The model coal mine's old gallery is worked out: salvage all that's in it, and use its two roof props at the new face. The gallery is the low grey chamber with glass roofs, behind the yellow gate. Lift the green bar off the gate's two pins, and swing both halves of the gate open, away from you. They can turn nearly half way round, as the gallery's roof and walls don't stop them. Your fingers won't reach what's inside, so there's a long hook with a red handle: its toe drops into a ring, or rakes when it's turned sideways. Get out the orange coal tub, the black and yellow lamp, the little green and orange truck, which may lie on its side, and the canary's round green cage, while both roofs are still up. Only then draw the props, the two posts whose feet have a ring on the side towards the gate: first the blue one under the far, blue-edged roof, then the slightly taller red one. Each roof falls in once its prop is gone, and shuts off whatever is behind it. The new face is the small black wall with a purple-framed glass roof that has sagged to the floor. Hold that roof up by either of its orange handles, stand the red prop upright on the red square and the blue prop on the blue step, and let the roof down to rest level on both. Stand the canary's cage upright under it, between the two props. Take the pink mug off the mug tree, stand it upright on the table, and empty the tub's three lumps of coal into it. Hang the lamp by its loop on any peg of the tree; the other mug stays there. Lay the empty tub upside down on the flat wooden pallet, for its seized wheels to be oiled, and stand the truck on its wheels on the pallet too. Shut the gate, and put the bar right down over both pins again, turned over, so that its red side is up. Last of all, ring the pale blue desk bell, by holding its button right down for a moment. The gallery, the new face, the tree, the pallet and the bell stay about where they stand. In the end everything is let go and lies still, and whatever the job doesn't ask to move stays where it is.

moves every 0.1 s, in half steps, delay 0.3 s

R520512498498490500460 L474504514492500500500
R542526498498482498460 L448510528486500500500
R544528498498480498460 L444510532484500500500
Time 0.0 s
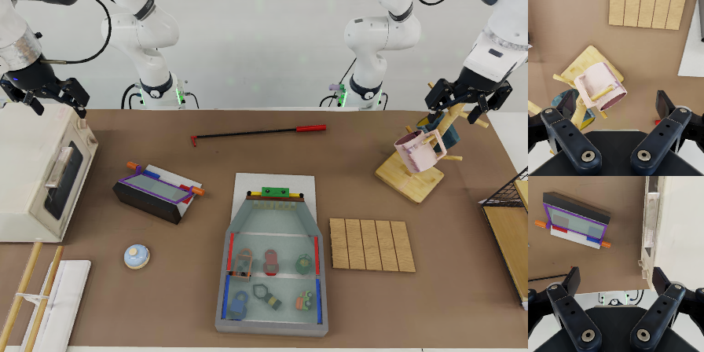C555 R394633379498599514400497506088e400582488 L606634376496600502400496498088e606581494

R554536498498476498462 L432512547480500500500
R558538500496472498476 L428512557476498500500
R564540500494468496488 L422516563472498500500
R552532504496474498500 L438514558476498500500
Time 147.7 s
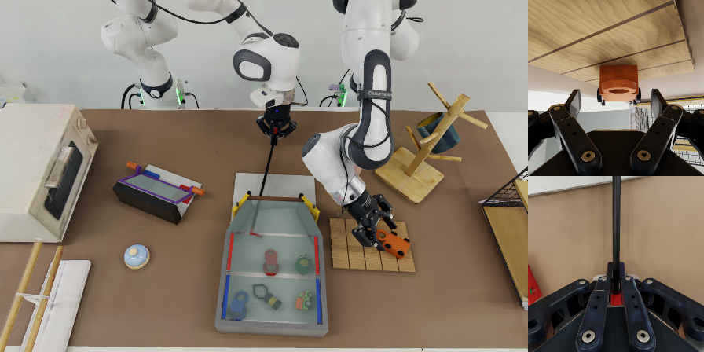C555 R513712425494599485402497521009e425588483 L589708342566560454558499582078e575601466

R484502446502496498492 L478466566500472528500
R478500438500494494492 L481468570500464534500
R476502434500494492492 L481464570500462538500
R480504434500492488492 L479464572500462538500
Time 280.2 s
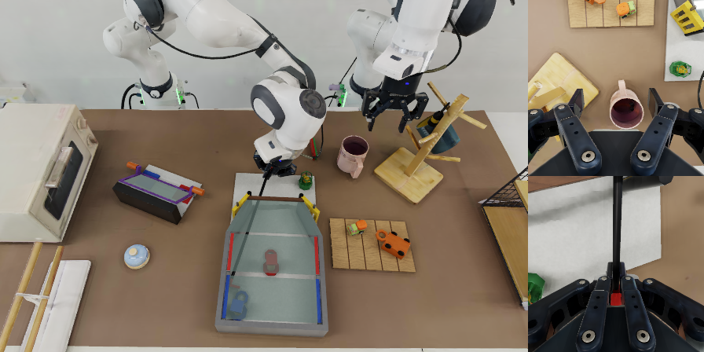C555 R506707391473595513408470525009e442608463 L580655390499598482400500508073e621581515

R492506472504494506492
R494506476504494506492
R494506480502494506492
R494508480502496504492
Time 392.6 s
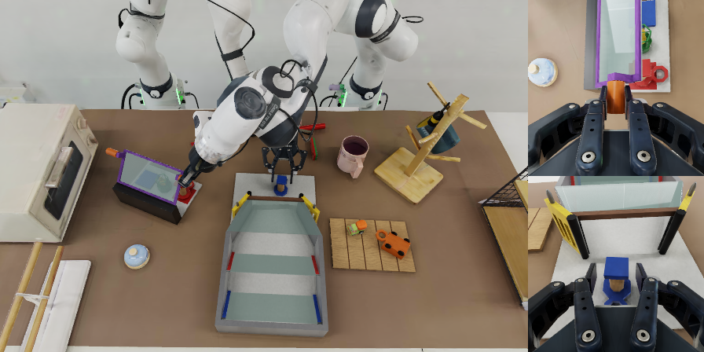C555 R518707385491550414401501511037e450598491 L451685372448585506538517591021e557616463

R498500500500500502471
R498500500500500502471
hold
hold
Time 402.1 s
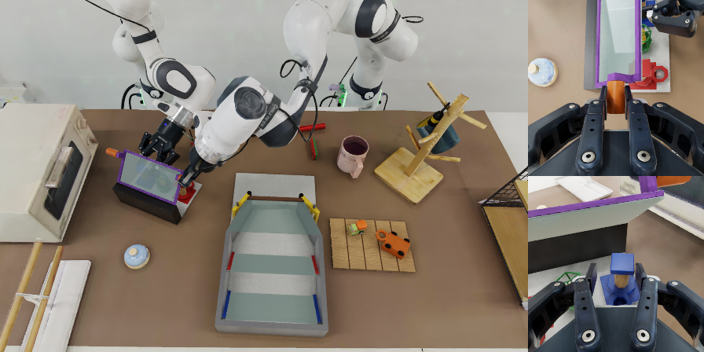C555 R415704395445551433423501564050e392582494 L451685372448585506538517591021e557616463

R504438552546482462500
R510436552548478462500
R514436550548474464500
R516428544546470466500
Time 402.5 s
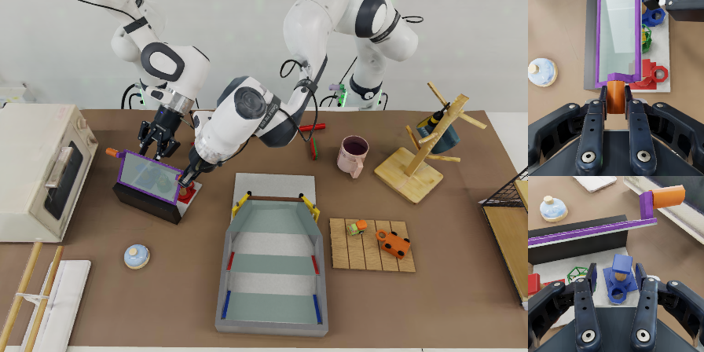C555 R417695398455567441420498560050e372586502 L451685372448585506538517591021e557616463

R514416536546468470500
R510406530544466472500
R508402528546466474500
R510430526534472480500
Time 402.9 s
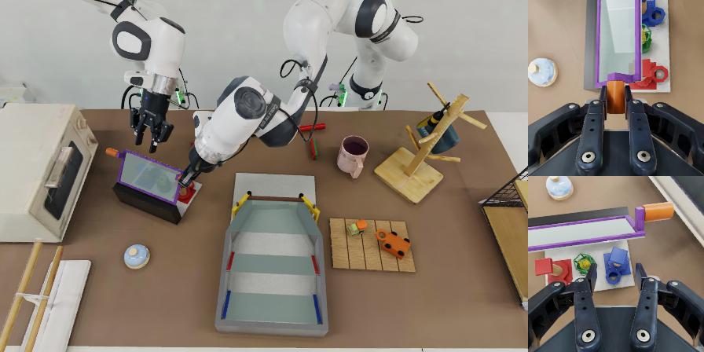C555 R418685403472584453413499550050e353595510 L451685372448585506538517591021e557616463

R514458524522480486500
R518486526514486492500
R520502528514490494500
R518504528512492496500
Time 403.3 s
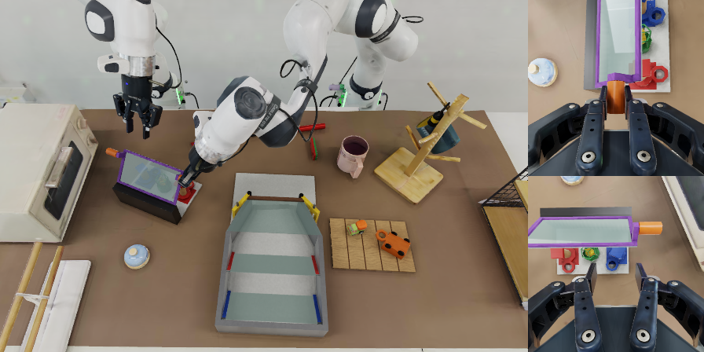C555 R417672403485592463408501540050e345601513 L451685372448585506538517591021e557616463

R516502526512492494500
R514502524512492494500
R512502524512492494500
R512502524512492494500
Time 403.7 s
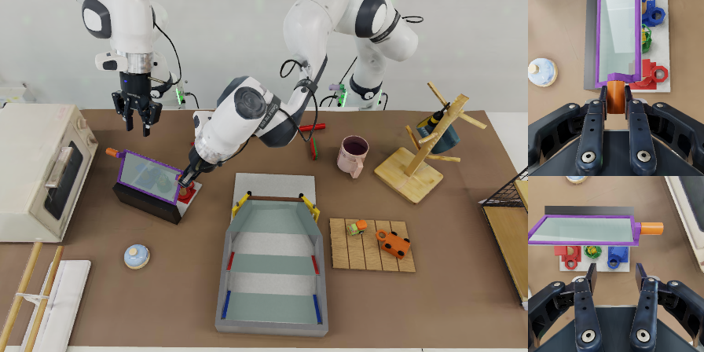C555 R418672403485592464408500539050e344602513 L451685372448585506538517591021e557616463

R512502524512492494500
R512502524512492494500
R512502524512492494500
R510500518508494496500
R508498512506496496500
R506498506
R502498502
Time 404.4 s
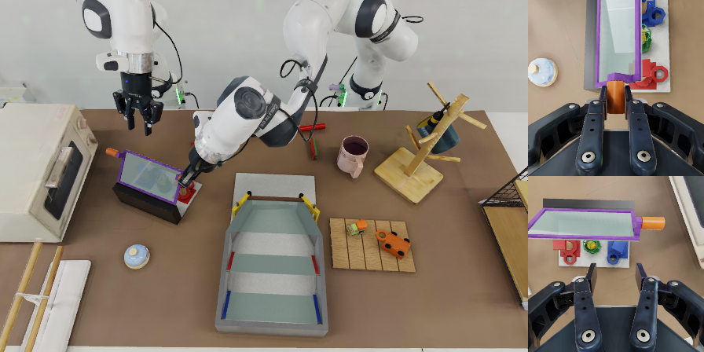C555 R418673405487593467407500537050e343603513 L451685372448585506538517591021e557616463

hold
hold
hold
hold
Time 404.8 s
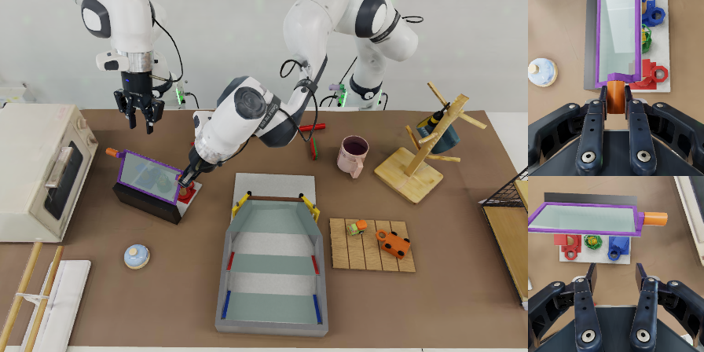C555 R419673406488594468407500536050e342604512 L451685372448585506538517591021e557615464

L504506508498500502490
L508512516496500502490
L512520526494500504490
L516530534492500504490
L518538540490500504490
L518546542490500506490
L518548538492500506490
L514546534492498506490
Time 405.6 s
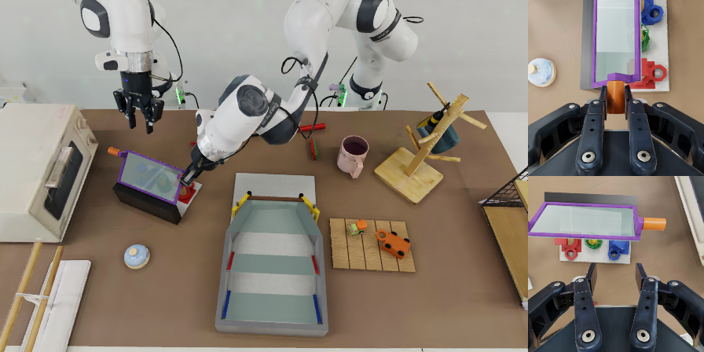C555 R419673406488594468407500536050e342604512 L452687374447585503538520590021e559612466

L512540526494498506490
L508534518494498506490
L506528514496498506490
L506524512496498506490
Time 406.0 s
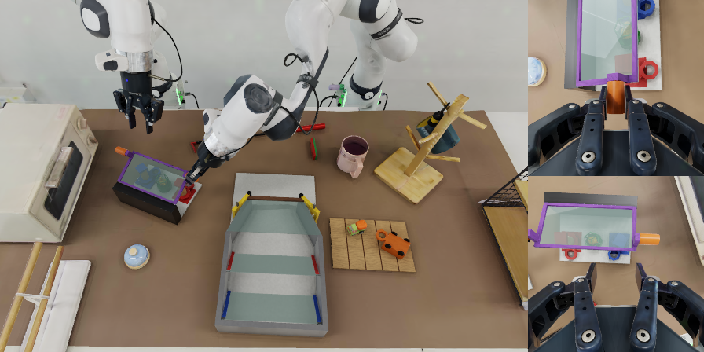C555 R419673406488594468407500536050e342604512 L454693379447585500538525589021e560608469

L504522510496498506490
L504522510496498506490
L504520508
L504514506
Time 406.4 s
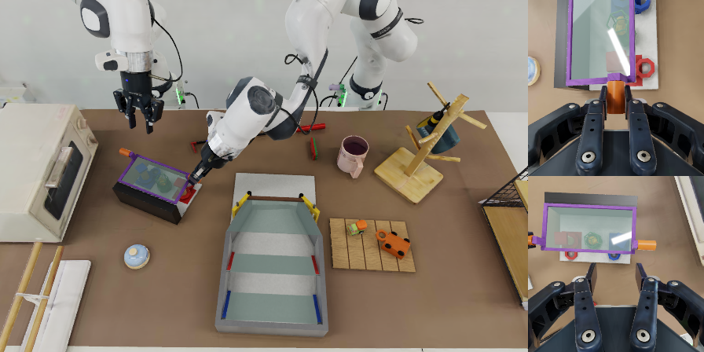C555 R419673406488594468407500536050e342604512 L454696380446584498538527588021e560607470

L502508506
L502504504
L502504504
L502506504
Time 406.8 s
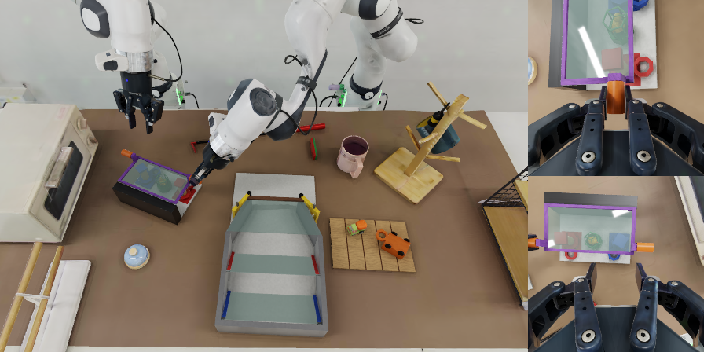C555 R419673406488594468407500536050e342604512 L455698381445584497538528588021e560607471

L502506504
L502506504
L502506504
L502506504
L502504504
L502504504
L502504504
L502504504
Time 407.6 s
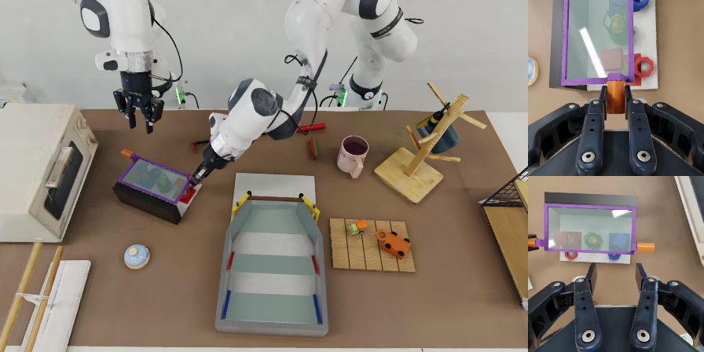C555 R419673406488594468407500536050e342604512 L455698381444583496538529588021e561606471

L502504504
L502504504
L502504502
L502504502502500498518
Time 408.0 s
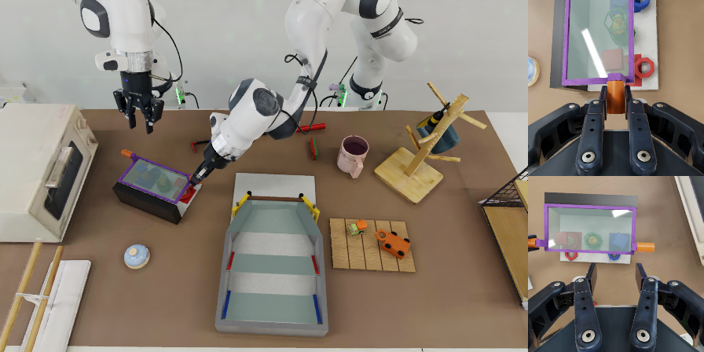C555 R419673406488594468407500536050e342604512 L455698381443582496537530588021e561606471

L502504502502500498518
L502504502502500498518
L504504500502500498512
L508500490
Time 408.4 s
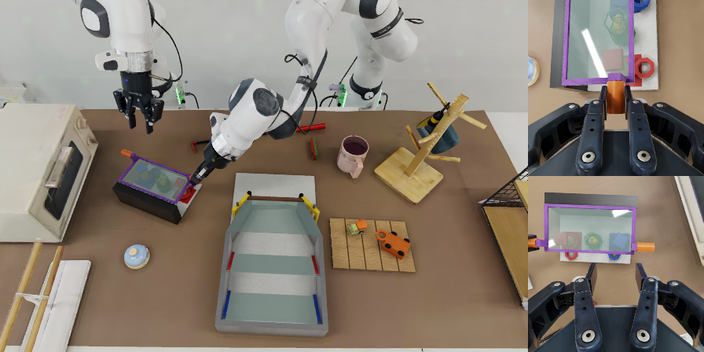C555 R419673406488594468407500536050e342604512 L454698382443582496537529588027e561606471

L510498484
L510498484
L510496484
L510498484
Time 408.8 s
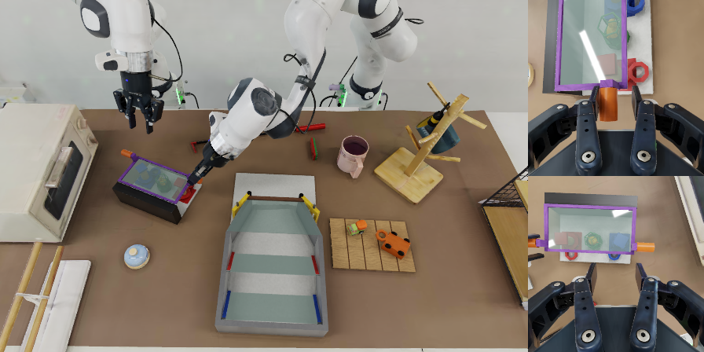C555 R419673406488594468407500536050e342604512 L454699383443582497537528588039e561606472

L510498484
L510498484
L510498484
L510498484
L522480486
L530462490
L544438496500498498500
L556422502500496496500
L558434504504482490500
L554454504508470486500
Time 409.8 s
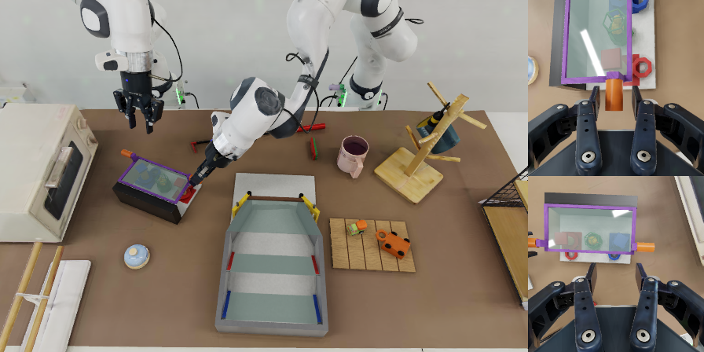C555 R419673406488594468407500536050e342604512 L456695381443582497536529589039e563604472

L540478504512460482500
L528496504512458480500
L520504500512456478500
L516506496510456478500
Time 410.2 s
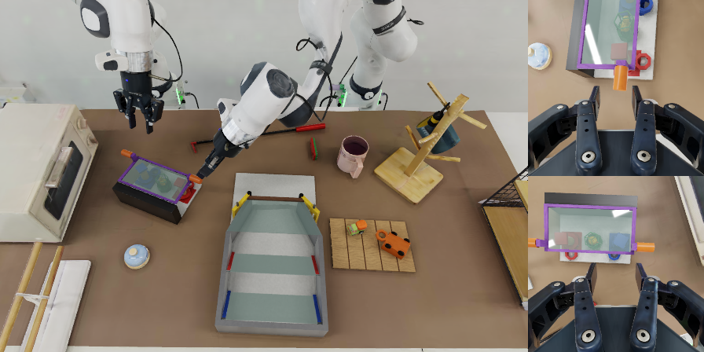C555 R419673406488594468407500536050e342604512 L464684380446584494525523594039e567599476

L516504494510454478500
L516500490510454480500
L514496488510454480500
L512492484510454480500
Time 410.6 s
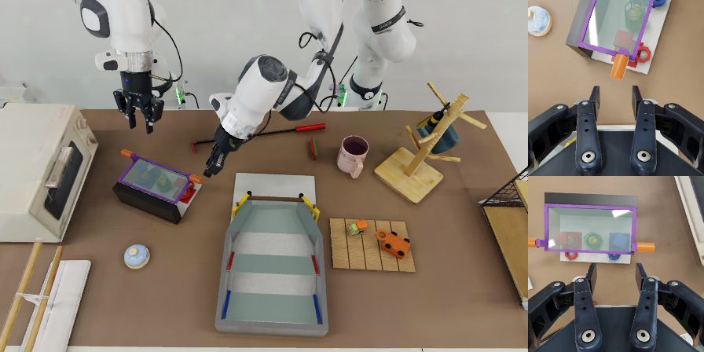C555 R419673406488594468407500536050e342604512 L467685381455589490503513599039e567597479

L510492480510454480500
L508492478508454478500
L504496474508456478500
L502500472506456476500
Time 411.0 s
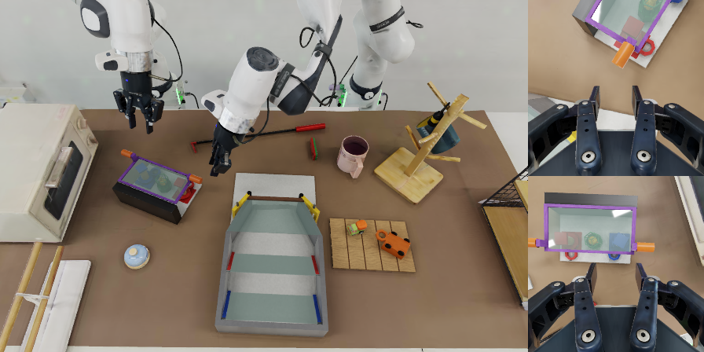C555 R419673406488594468407500536050e342604512 L470684382465593489479504598039e565597481

L500504468506454476500
L500506466506454476500
L500506464504454476500
L502506460504454476500
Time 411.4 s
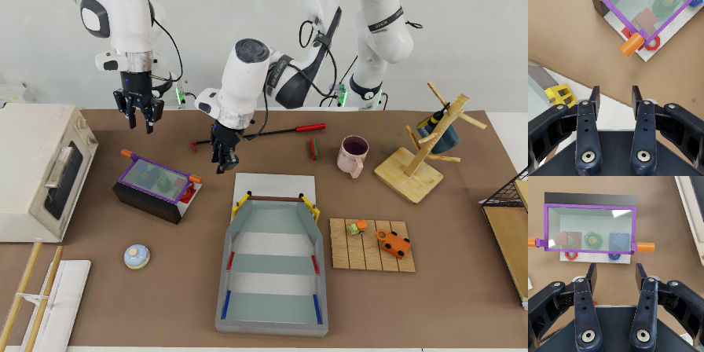C555 R419673406488594468407500536050e342604512 L474682382475596491456497590039e563599481

L504508456502454476500
L506512452502454478500
L510516446502452480500
L514522442502452480500
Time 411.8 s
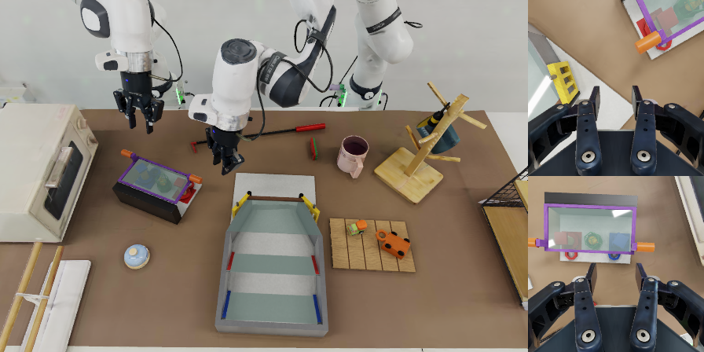C555 R419673406488594468407500536050e342604512 L476682380484599495435494576039e560602478

L518526434502452482500
L519530430502452486500
L517532430500454488500
L510532438500460492500
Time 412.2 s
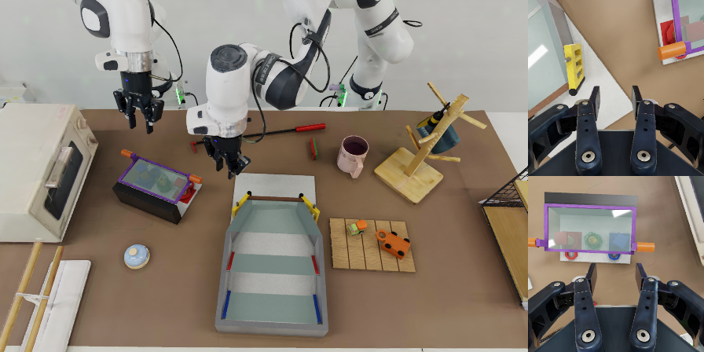C555 R419673406488594468407500536050e342604512 L480683376493600498417495556039e556608474

L502530446500466494500
L492524462498478496500
L490520466498482496500
L490518470498484496500
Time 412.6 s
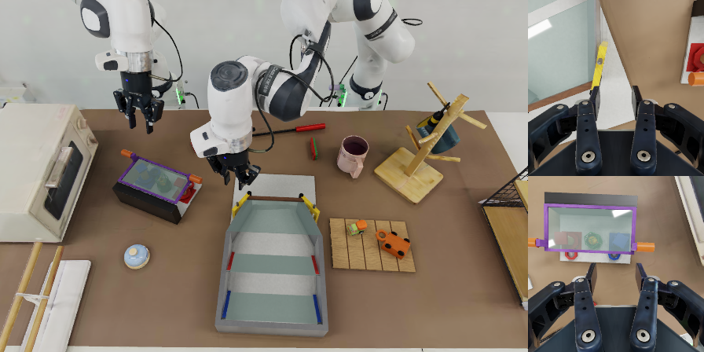C555 R419673406488594468407500536050e342604512 L486686368497600499407498536039e555613469

L490518472498484496500
L492518470498486496500
L492520470498486496500
L492520470498486496500
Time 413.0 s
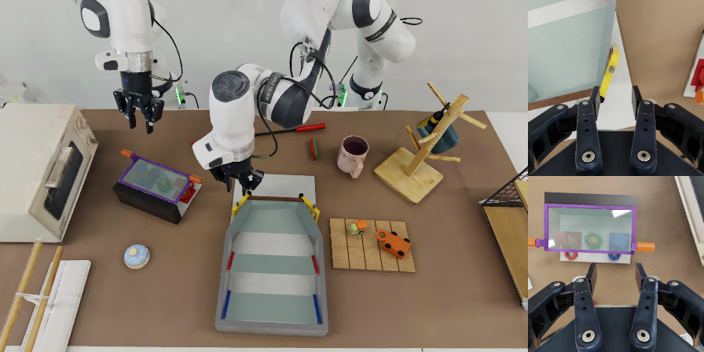C555 R419673406488594468407500536050e342604512 L487687366498600500404498526039e554617466

L490520472498488496500
L488518478498494496500
L484516482
L482514486
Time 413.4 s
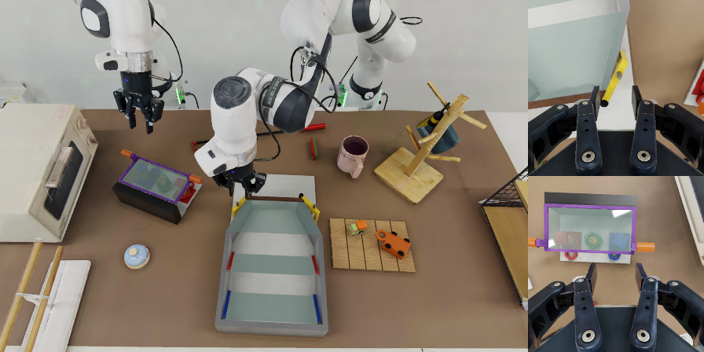C555 R419673406488594468407500536050e342604512 L489689363499600501402499518039e554619464

L482512488
L482512488
L484512488
L484512488
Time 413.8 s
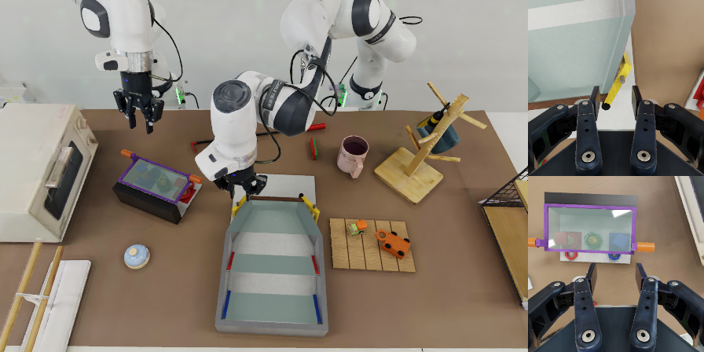C555 R419673406488594468407500536050e342604512 L489689363500600502402500518039e554621463

L484514488
L484514488
L484514488
L484514488
L484514488
L484512488
L486504488
L490496492
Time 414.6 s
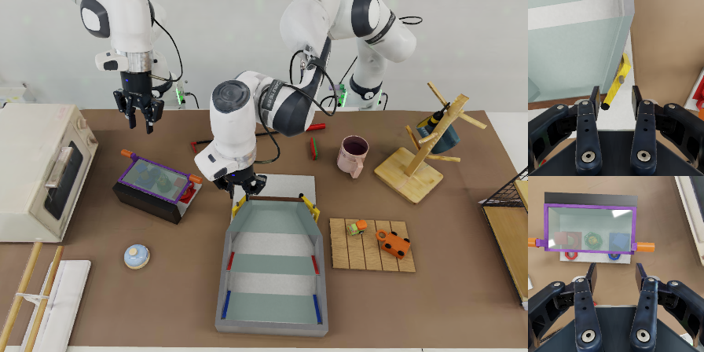C555 R419673406488594468407500536050e342604512 L488690362500600502402500517039e553622462

L494490496
L498488498
L500488500
L502488500
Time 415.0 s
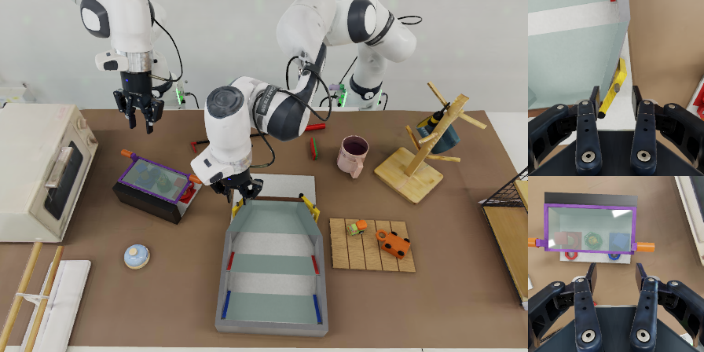C555 R419673406488594468407500536050e342604512 L487692361501600500402501518039e552625461

L502490500
L502490500
L500490500
L500490502
L500492502
L500492502
L500492502
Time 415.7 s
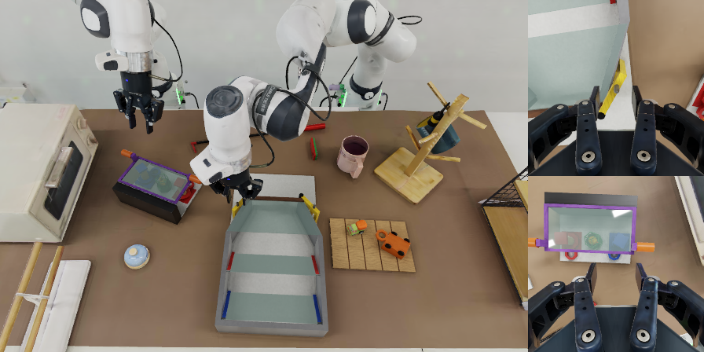C555 R419673406488594468407500536050e342604512 L487691361501600500402501518039e552625461

L500492502
L500500502
L500506502
L500516502
L500526502
L500532500
L498536500
L498528500
L498518502
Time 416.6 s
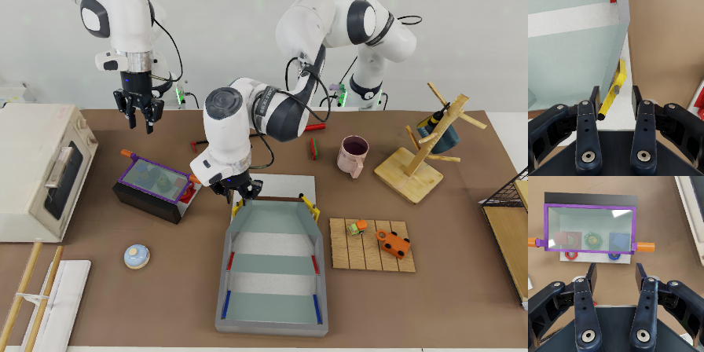C555 R419673406488594468407500536050e342604512 L487694361502600501402502518039e552626460

L498508502
L498502504
L508500500498494504500
L518500496498486504500
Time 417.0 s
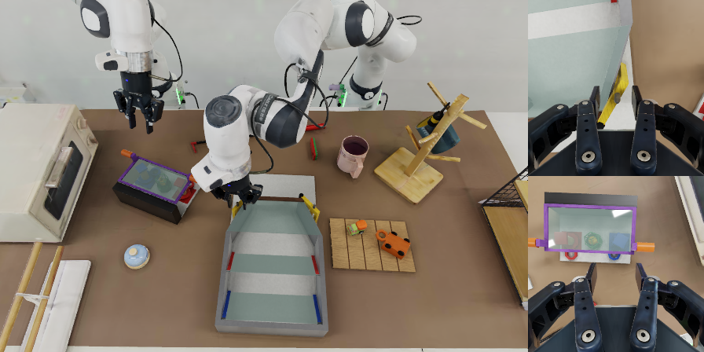C555 R419673406488594468407500536050e342604512 L487697360502600501402502518039e552627460

L534500494498476504500
L546498492500468504500
L552496498500460504500
L552498504500452504500
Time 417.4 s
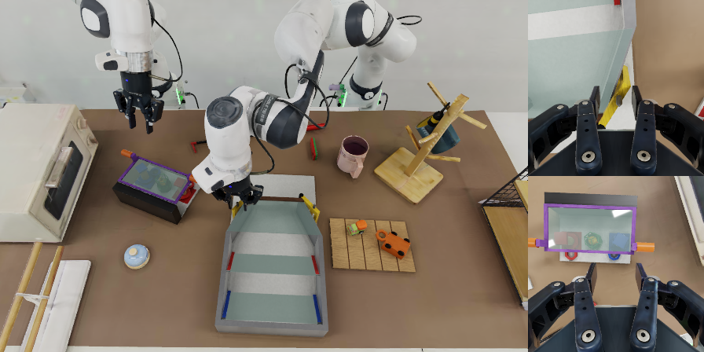C555 R419673406488594468407500536050e342604512 L489697358502600500401502510039e552626460

L550498514500448506500
L548498524500446506500
L546496534500446504500
L546494542502446504500
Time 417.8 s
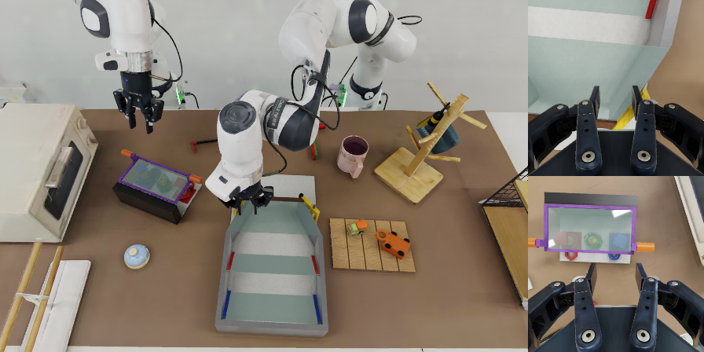C555 R419673406488594468407500536050e342604512 L496697356502600499401502489039e553624461

L544496550502446504500
L542496554500444504500
L540500560500444504500
L536500566500446506500
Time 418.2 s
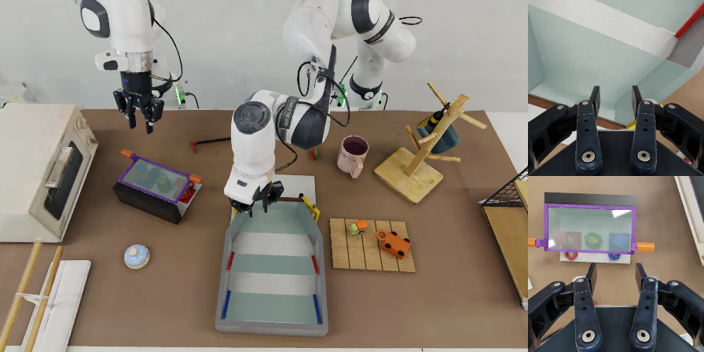C555 R419673406488594468407500536050e342604512 L502697357502600500408502462039e554619464

L531502572502446506500
L527502576502448506500
L522504566502462506500
L516506562502468506500
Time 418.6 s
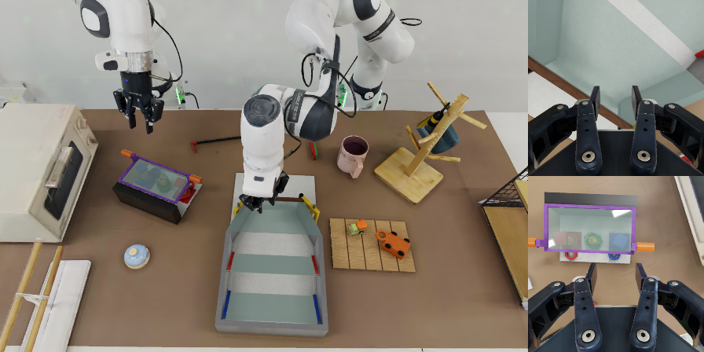C555 R419673406488594468407500536050e342604512 L506696361503600499423501437039e554613470

L512506558502472506500
L512506554502472504500
L510506550502478504500
L506506548502480504500
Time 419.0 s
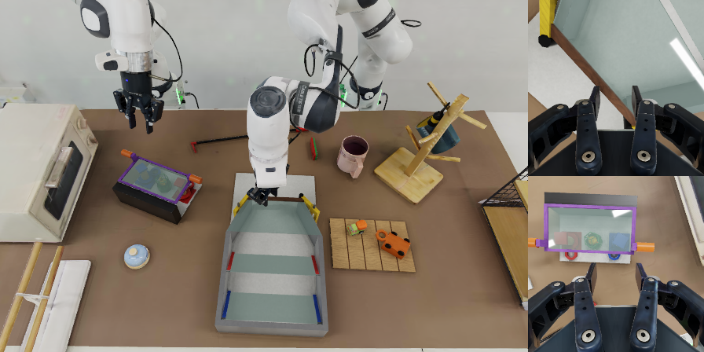C555 R419673406488594468407500536050e342604512 L508696367502600500439501421039e555609475

L504506548500480504500
L504506548500480504500
L504506548500482504500
L506506542502490504500
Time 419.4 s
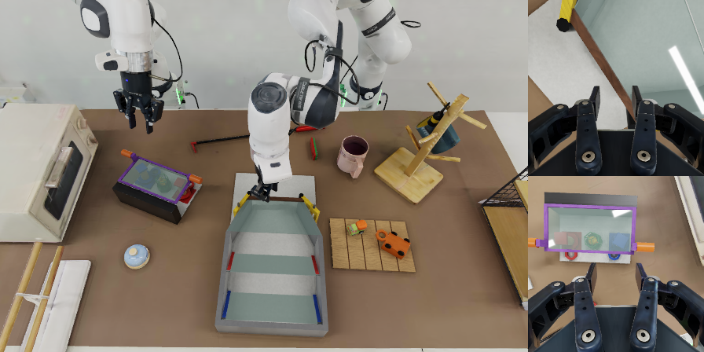C555 R419673406488594468407500536050e342604512 L508696369503600500447501415039e555607478

L508506536502496506500
L508506532
L508508530
L506506530
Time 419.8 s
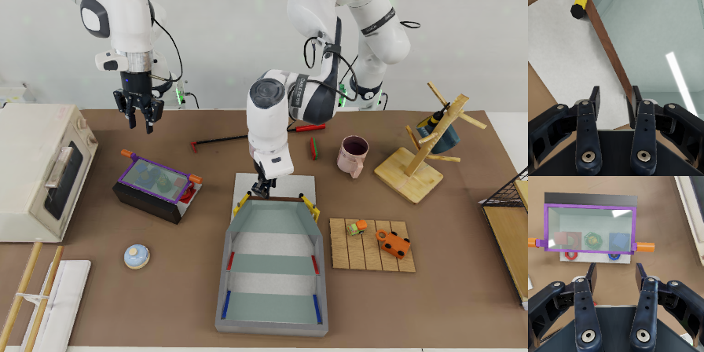C555 R419673406488594468407500536050e342604512 L508696372503600499454501411039e555606479

L504506530
L504506530
L504506530
L504506530
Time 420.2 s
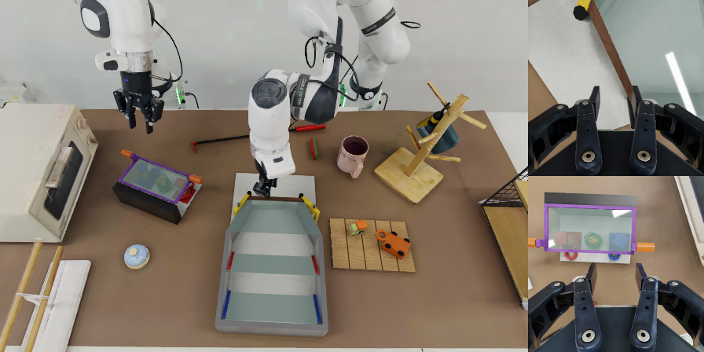C555 R419673406488594468407500536050e342604512 L508696372502600499454501411039e555605480

L504508530
L504508530
L506508530
L510510526
L512512524
L512512522
L512514522
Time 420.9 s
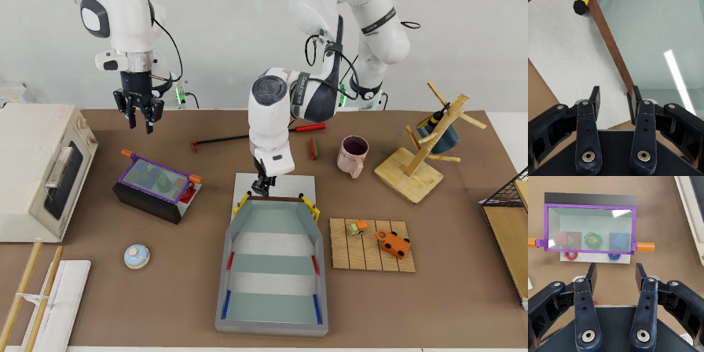C555 R419673406488594468407500536050e342604512 L507695372501600499454499411039e556605480

L512512522
L512512522
L512512522
L512512522
L512512522
L512512522
L510510518
L508506512
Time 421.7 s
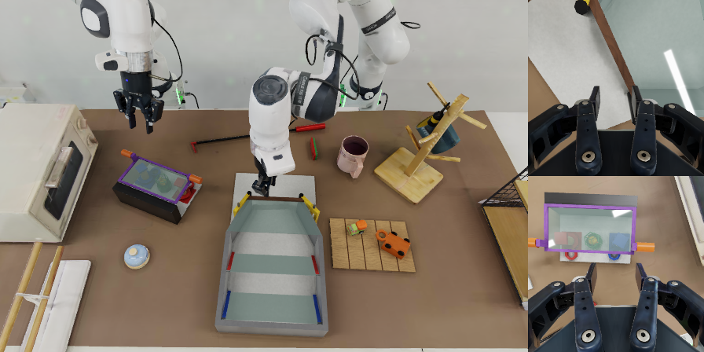C555 R419673406488594468407500536050e342604512 L508696373500600499454499411039e556604481

L506504506
L506504502
L506504500
L506504500
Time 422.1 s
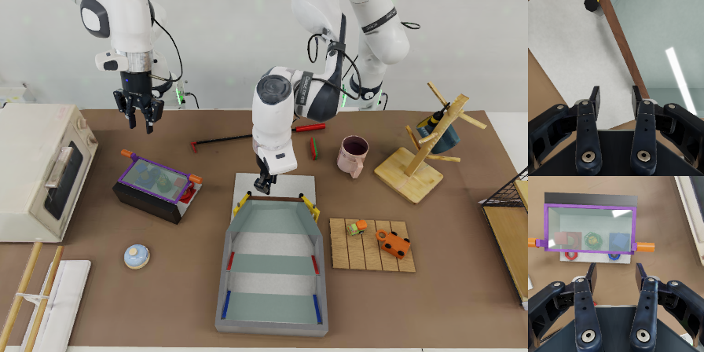C555 R419673406488594468407500536050e342604512 L508696375499600500455500411039e557603482

L504504500
L504502500
hold
hold
hold
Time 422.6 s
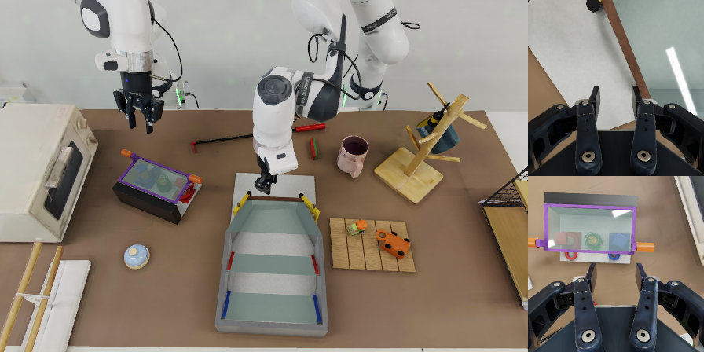C555 R419673406488594468407501536050e342604513 L509697375499600500455500411039e557602482

R498494498e506494504
R492478492500498504500e522478514
R488456482502498508500e552454526
R486434470504494512500e590426535
R496418456508490516500e634400533
R514414440512486520500e674384519
R541428426516482522500e708380494
R573454413520476520500e728390458
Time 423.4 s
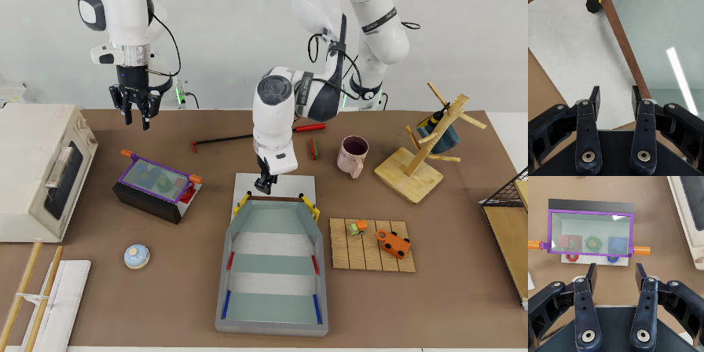C555 R417665404487593467406499533050e350598517 L509697375500600500454500411039e557602482

R599488399526470516500e735408422
R617524389530466508500e723434390
R627556383532462500500e699462363
R627578383532462492500e667488349
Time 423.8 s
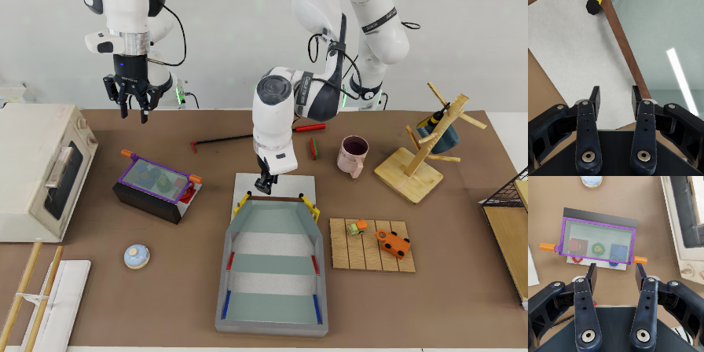C555 R424655397484594471403490522050e374586518 L509697375500600500454500411039e557602482

R621588391530466484500e631508349
R607584405526470480500e597520361
R589568423520476478500e567524384
R566542444514482482500e543520418
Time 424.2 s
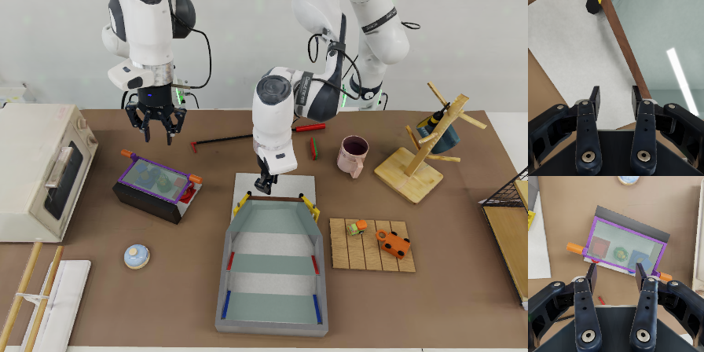C555 R441666382489598483401490502050e398580503 L509697375500600500454500411039e557602482

R546514466508488488500e522514452
R534496482504492492500
R528486492502494492500
R524486498502496492500
